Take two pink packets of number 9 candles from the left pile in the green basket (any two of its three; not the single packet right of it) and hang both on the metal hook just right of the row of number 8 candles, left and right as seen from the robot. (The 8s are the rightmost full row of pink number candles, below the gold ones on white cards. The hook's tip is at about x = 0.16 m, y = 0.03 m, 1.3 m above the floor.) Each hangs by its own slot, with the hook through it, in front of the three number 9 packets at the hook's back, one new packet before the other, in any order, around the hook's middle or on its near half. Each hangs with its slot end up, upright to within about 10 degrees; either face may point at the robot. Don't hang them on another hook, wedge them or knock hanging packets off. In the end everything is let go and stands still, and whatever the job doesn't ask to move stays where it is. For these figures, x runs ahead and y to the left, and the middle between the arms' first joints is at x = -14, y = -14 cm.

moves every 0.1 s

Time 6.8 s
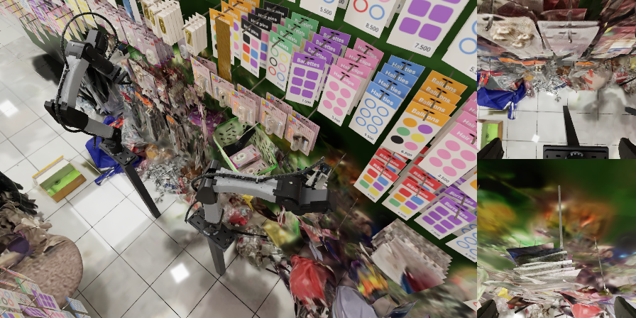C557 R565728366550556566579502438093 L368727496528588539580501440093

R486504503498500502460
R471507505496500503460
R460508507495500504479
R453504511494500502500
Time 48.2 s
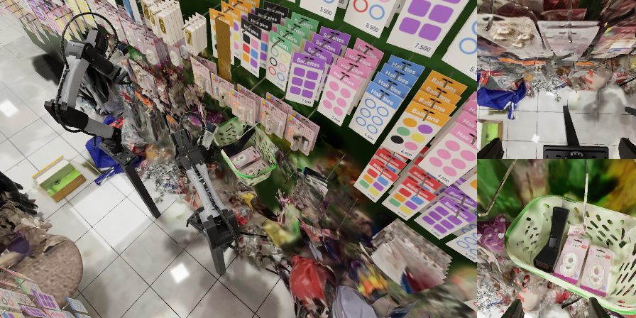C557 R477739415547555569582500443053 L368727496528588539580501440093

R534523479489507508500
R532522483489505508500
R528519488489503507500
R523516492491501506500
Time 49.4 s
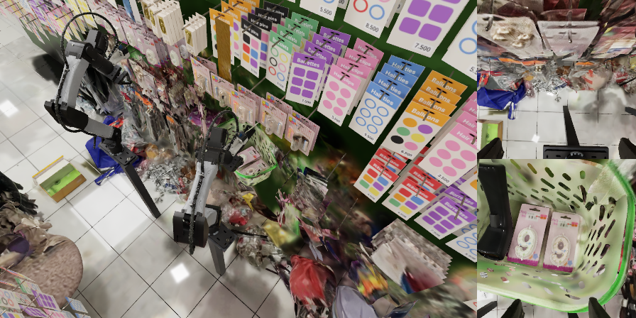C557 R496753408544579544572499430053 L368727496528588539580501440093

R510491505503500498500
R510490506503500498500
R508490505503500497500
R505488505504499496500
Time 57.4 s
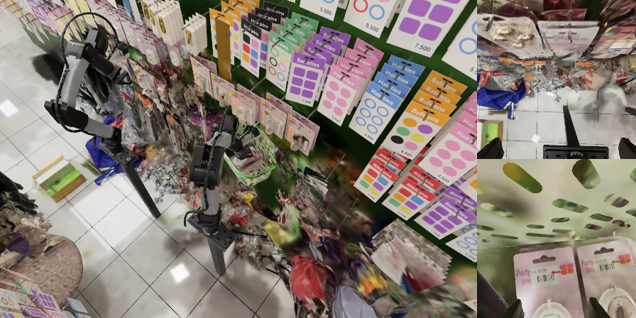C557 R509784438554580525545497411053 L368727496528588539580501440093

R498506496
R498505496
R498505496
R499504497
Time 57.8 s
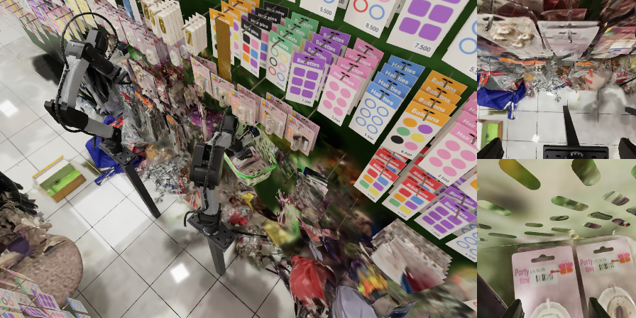C557 R509785438554581524545497411053 L368727496528588539580501440093

R499504497
R496506497498500503500
R493507497497499504500
R492508497497498505500
R491508497497497506500
R490508498497497507500
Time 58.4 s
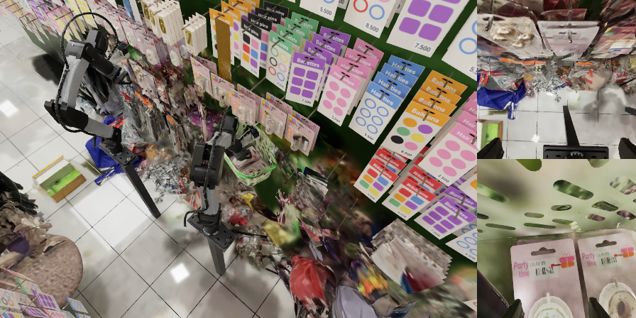C557 R507786437550583523546497411053 L368727496528588539580501440093

R490507498497497506500
R490507497497497506500
R490507497496497506500
R491507497496496506500
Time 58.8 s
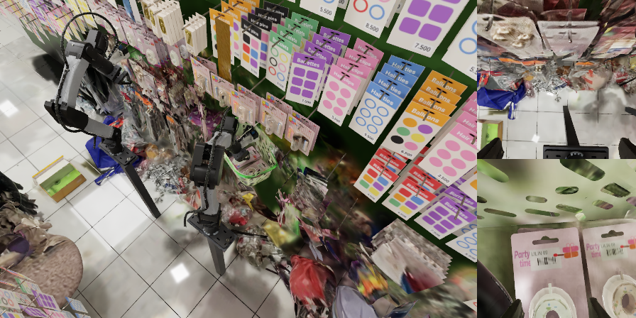C557 R505788437545586523548498412053 L368727496528588539580501440093

R491507497496496507500
R491507496495495507500
R492508496495495506500
R493508496495496505500
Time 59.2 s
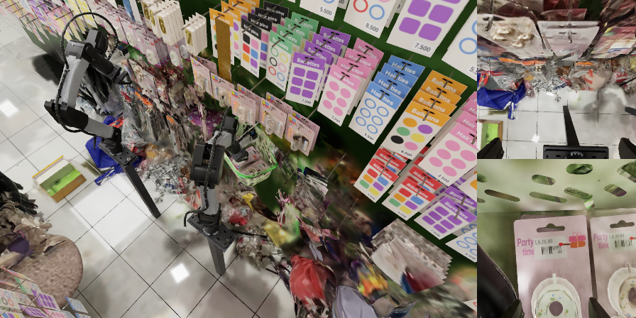C557 R502789436540589522551498414053 L368727496528588539580501440093

R495508496496497504500
R496508497497498502500
R498507498498498501500
R499507498
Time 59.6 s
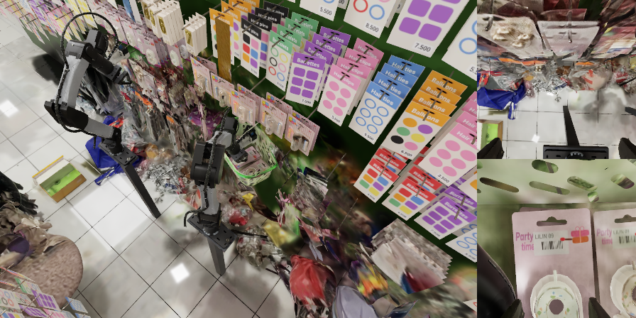C557 R502791436538590521552498415053 L368727496528588539580501440093

R499507498
R499506498
R499506497
R499506497
R498506497
R498506497
R498506497
R499506496
R499506496
R499506496
R498506496
R498506496
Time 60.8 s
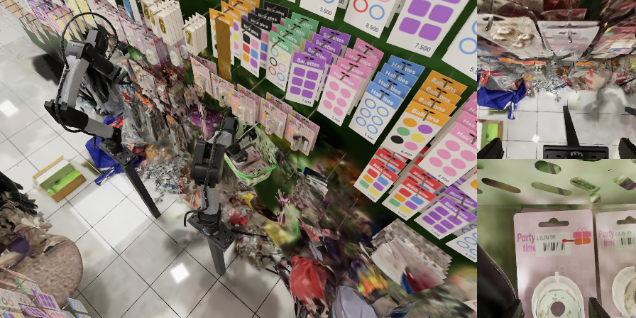C557 R502791436538590521553498415053 L368727496528588539580501440093

R499506496
R499506496
R499506496
R498506496
R498506496
R499505497
R499504498
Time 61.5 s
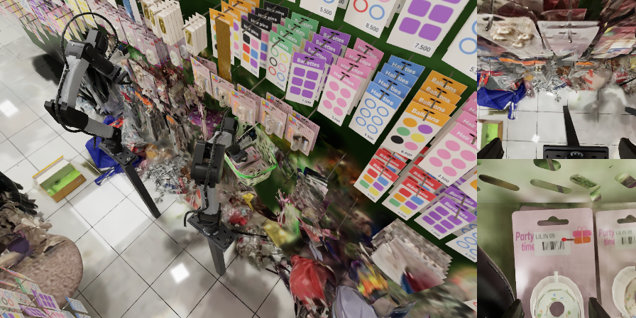C557 R502791436538590521553497415053 L368727496528588539580501440093

R499504498
R499503498
R499503498
R499503498
R499502498
R499502498
R499502498499500501494
R499502497499500501494
R499502497499500501488
R500502497499500500488
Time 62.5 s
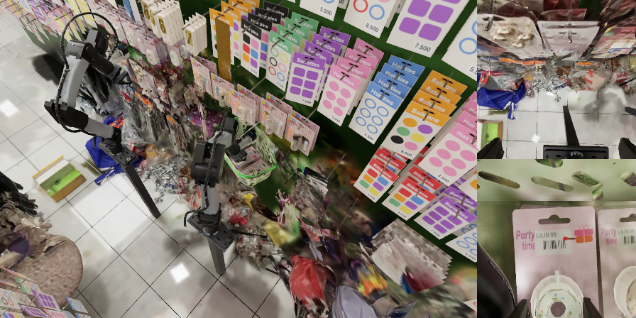C557 R501792436537590521553498415041 L368727496528588539580501440093

R500502497499500500488
R500502497499500500488
R500502497499500500488
R500502497499500500488
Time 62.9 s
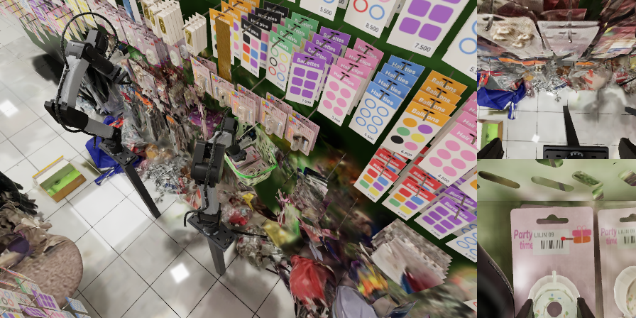C557 R501792436537590521553498415035 L368727496528588539580501440093

R500502497499500500494
R500502497499500500494
R500502497499500500494
R500502497499500500504
R500502497
R500502497
R500502497
R500502497
R500502497
R500502497
R503497497497501499500
R505492497494502498500
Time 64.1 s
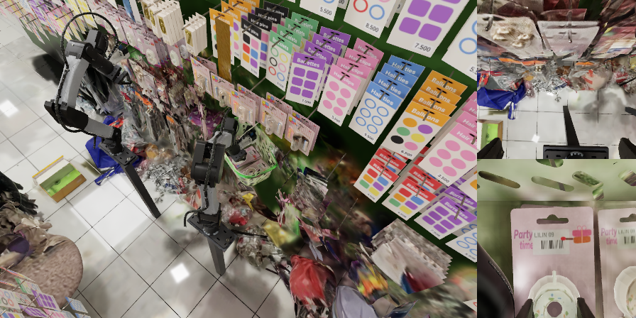C557 R501792436537591520553497415035 L368727496528588539580501440093

R508486496492503496500
R511481496491505494500
R513477493494506491500
R513474490498506488500
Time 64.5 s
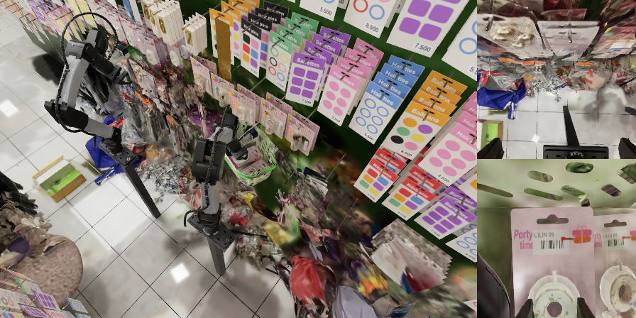C557 R504789435541590513551489415035 L368727496528588539580501440093

R514474486504504487500
R516471485510503487500
R516469486515499488500
R516468493517496489500
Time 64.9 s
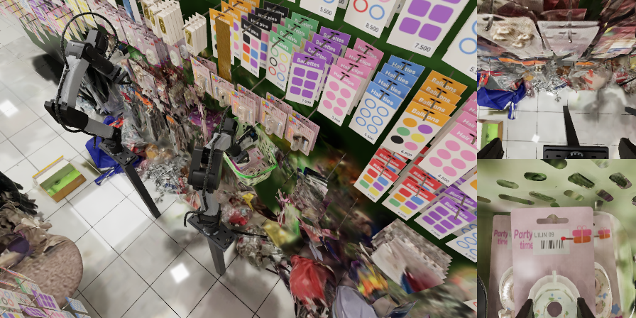C557 R506785429548586518550490414035 L368727496528588539580501440093

R517468496518492490500
R515468498519489490500
R510465500520484491500
R506463503521481492500
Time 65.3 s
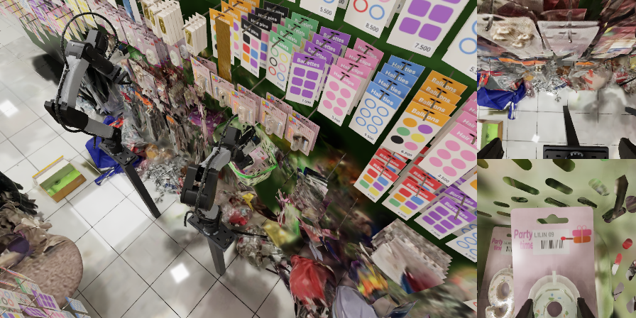C557 R510779423551579534557499418035 L368727496528588539580501440093

R503457505520477493500
R500454506519475494500
R498446505515474494500
R495442504511474494500
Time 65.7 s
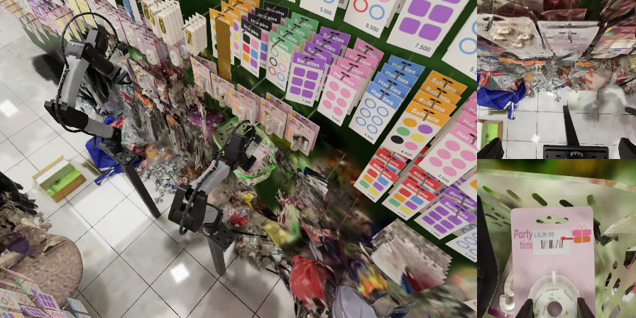C557 R512768421545570555571508430035 L368727496528588539580501440093

R488441497506478494500
R482437491504482495500
R472446484503488495500
R466458479502494495500
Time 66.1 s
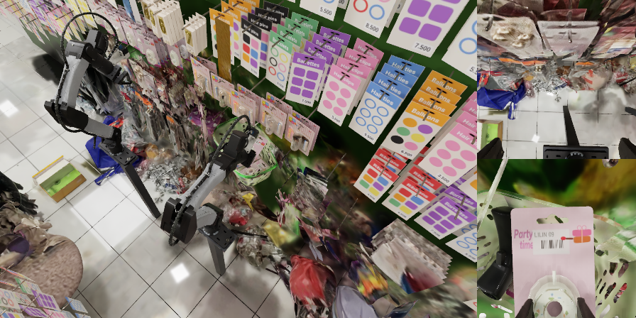C557 R508753418540565564581507442035 L368727496528588539580501440093

R463470476501498496500
R462476479502501495500
R465476480504506494500
R467477481506508494500
